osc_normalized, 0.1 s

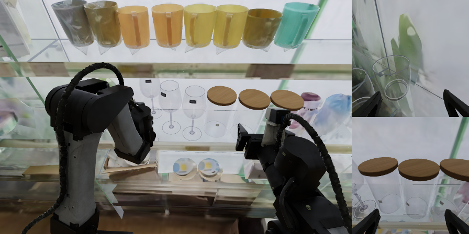R 267 -210 132, 99 1 -13, 1 -100 -1, 92. L 423 226 62, 78 62 -2, 62 -78 -1, 88. Camera -88 0 513, 72 4 -69, 4 -100 -1

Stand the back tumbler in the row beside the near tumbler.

[0.000, 0.000, 0.000, 0.000, 0.000, 0.000, -1.00, -0.001, 0.002, -0.001, 0.000, 0.000, 0.000, -0.86]
